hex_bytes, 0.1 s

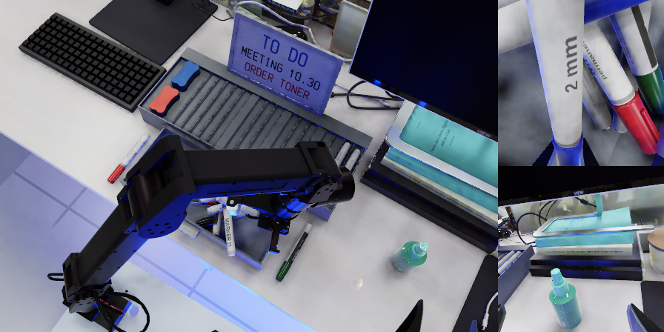R 305 702 79, 30 8 95, 94 17 -31, 88. L 35 829 285, -31 95 6, 20 1 98, 15. Camera 867, 0 90 43, 100 0 0

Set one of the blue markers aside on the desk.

80080080080080080000087A80174B7ED7ED833FFF
